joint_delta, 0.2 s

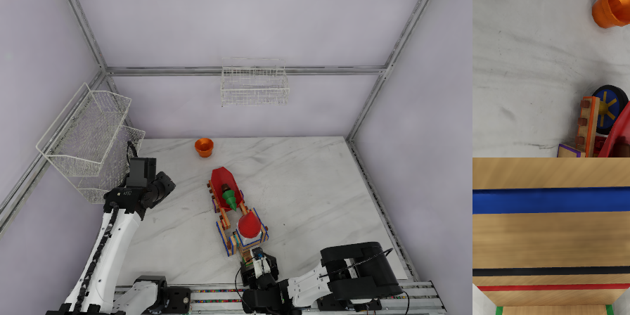R joints 93 105 31 12 56 57, 122 -7 13, 81 31 -50, 36 -93 0, 83. L joints -3 62 62 -50 0 -46, 297 288 231, 64 -4 -77, 50 -73 46, 28. Camera -127 62 878, 65 -1 -76, -2 -100 0

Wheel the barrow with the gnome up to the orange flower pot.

R500500500499500500460 L500500500500500500501
